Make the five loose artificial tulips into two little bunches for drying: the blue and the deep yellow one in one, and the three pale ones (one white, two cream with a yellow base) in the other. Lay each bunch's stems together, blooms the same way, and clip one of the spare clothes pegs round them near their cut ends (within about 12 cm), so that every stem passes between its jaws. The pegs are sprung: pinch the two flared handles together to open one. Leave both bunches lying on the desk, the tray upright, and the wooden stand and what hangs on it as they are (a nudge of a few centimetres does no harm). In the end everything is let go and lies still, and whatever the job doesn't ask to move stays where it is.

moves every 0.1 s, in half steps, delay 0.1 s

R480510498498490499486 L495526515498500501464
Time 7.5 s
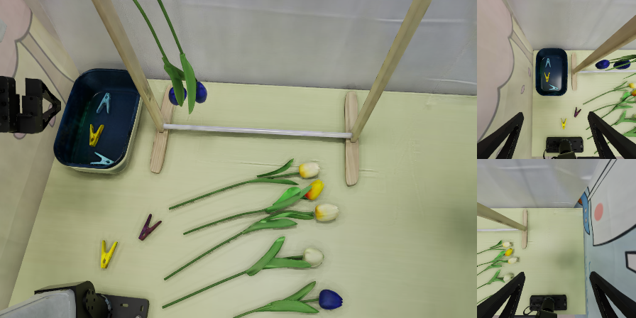C568 R593604296504588548599501490094 L418604314504587548599501490095

R459518496499480498486 L493550531493500502464
R441526494497472497492 L488572545491502503480
R450514493499476496500 L490558541493502504500
R454510494502476494485 L488556545496502505480
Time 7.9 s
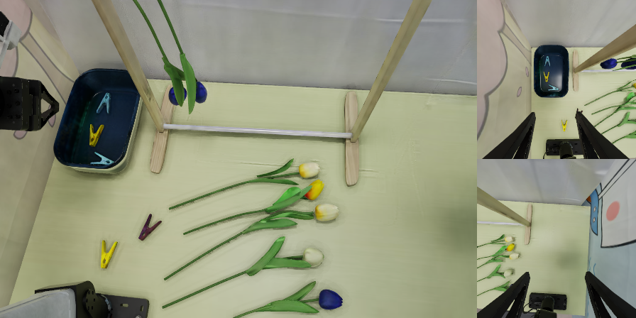C568 R586608295499589545600501501081 L417613318504590543599500489060

R452514494502474494485 L488558546498502506480
R442522493500468494493 L487570550494502505489
R456514495501476496500 L489558543494502505500
R456514495501476496486 L489558543496502505500
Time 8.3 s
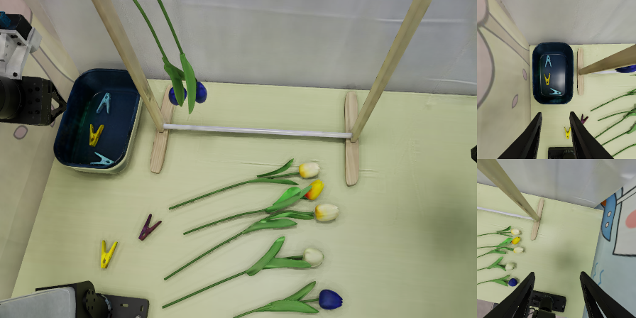C568 R578612295494590544599500515066 L415623325503592540599501488042

R454516494502474494486 L489560543496502505500
R440520492500468494492 L488574546494502505500
R456514493499476496500 L490562539494502505500
R457514495501476496489 L488562540494502505500
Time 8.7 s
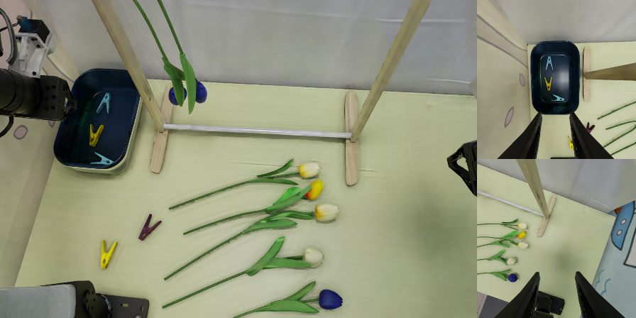C568 R569615294489590542596498529052 L414634331502593536599502488042

R454518494501474496489 L487560542494502505500
R440524492499468496494 L485574548493502504500
R454516492501476496500 L489564534493500504500
R456516495501476496493 L488566532493500504500
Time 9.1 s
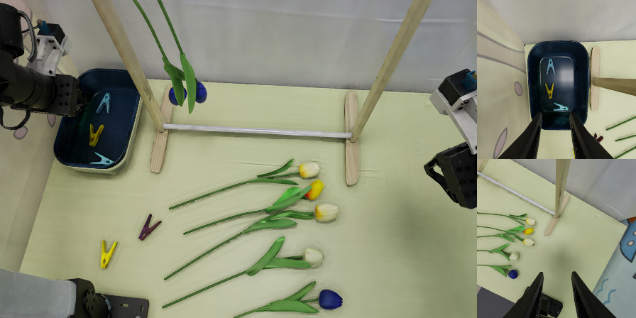C568 R562619293485591539591497542042 L413643337501594533599503487042

R453520496502476494493 L487566536494500505500
R442524493500470494500 L485578541494500505500
R456518495499476496500 L488568532494500505500
R457520497499476496495 L489568528
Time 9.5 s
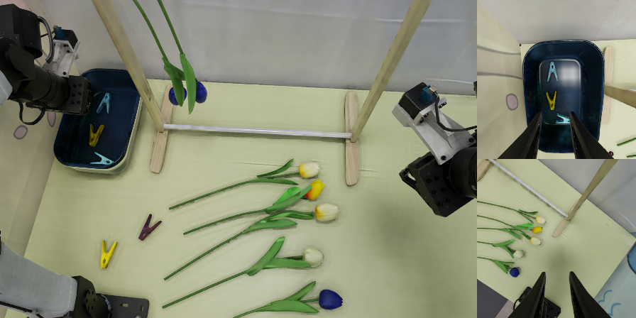C568 R553622292481591536584496555035 L411654343500595530599504487042

R453526498497474495495 L491568531
R439534494495470494500 L489582534
R453528496497476495500 L492572525
R449530497497474495500 L494544513
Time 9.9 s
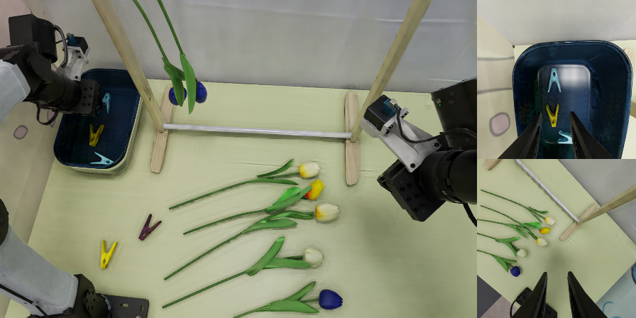C568 R545626291478592532575495566031 L410664347499595530599505487042

R439534496497468495500 L496516507
R437534495495468494500 L495506503
R432540496495464494500 L497508497
R428538495497464495500 L497508495
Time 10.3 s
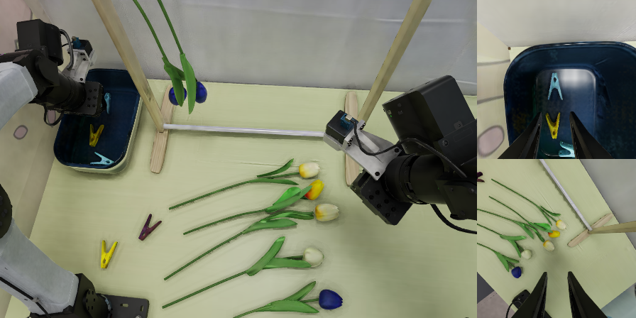C568 R536631291476593527564495576031 L410665349499595532599505487042

R433534492497466497500 L496510493
R430538491495464496500 L496510493
R427540492495462496500 L496510493
R432534490495464496500 L496510493
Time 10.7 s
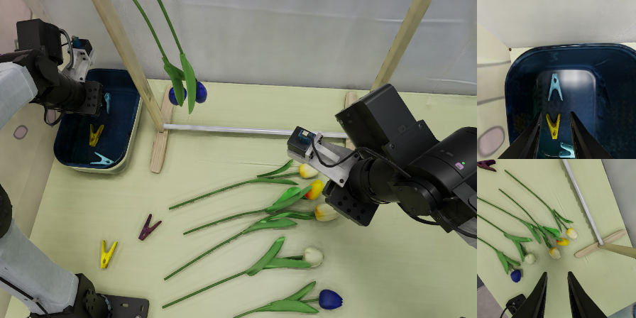C568 R526637290475595520550495587031 L410665349499595532599505487042

R428532490496462499500 L497510491
R423526493496460499500 L497510491
R426518494498464501500 L498510493
R422520495498460501500 L498510493
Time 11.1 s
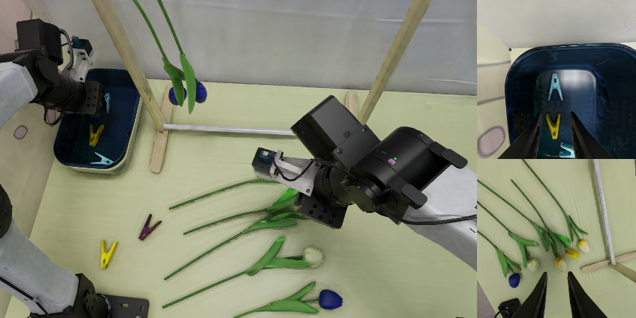C568 R517643289475596513535496594031 L410665349499595532599506487042

R421522492498458501500 L498510493
R427518492498462501500 L499510491
R424524489496460501500 L498510493
R422526487494458500500 L499510491
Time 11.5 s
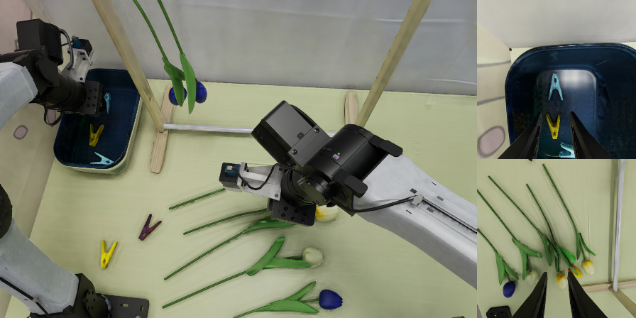C568 R505649289474596507515497599031 L410665349499595532599506487042

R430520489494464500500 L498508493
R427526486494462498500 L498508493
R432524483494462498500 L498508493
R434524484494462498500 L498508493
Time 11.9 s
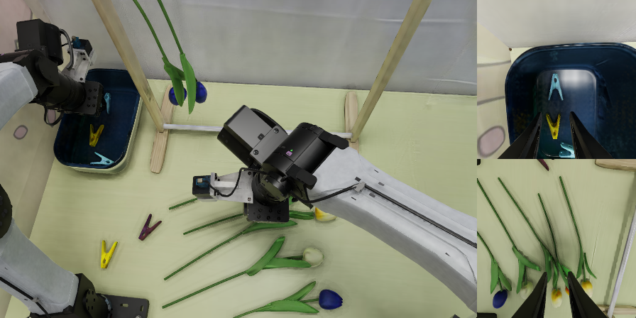C568 R494654289474597502497498600031 L410665349499595532599506487042

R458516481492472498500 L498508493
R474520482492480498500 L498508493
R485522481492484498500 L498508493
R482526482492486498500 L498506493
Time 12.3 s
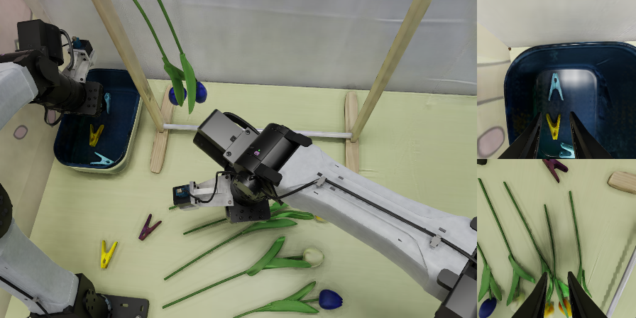C568 R488657289475597498486498599031 L410666349499595531599506486042

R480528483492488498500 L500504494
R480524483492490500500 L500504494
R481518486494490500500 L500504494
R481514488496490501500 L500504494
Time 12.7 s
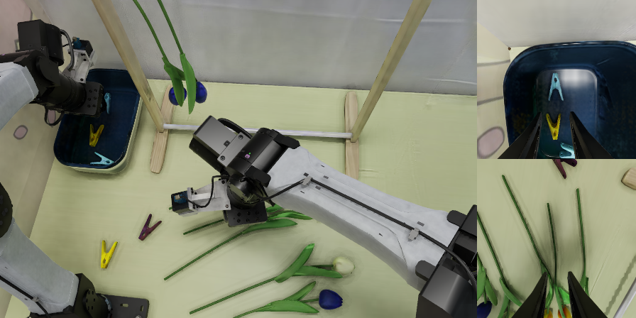C568 R487661288476597496483500599031 L410666349499595531599506486042

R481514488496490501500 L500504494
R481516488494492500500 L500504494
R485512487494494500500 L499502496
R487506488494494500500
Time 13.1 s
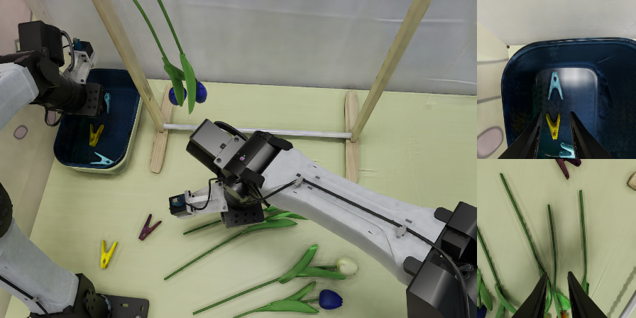C568 R486664288477597495481500598031 L410666348499595530599506486042

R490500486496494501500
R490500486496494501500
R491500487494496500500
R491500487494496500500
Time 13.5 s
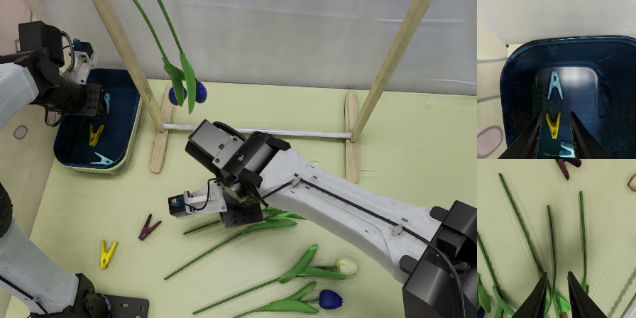C568 R485664288476597496480499598031 L410666348499595530599506487042

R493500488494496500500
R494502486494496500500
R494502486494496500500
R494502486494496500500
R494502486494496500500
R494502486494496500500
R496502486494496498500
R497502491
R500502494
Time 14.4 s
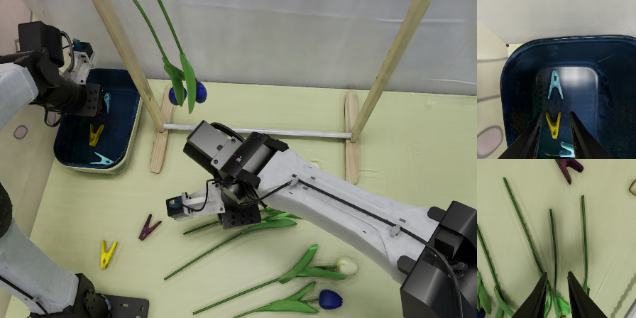C568 R484664287475597494479501598031 L410666348499595530599506487042

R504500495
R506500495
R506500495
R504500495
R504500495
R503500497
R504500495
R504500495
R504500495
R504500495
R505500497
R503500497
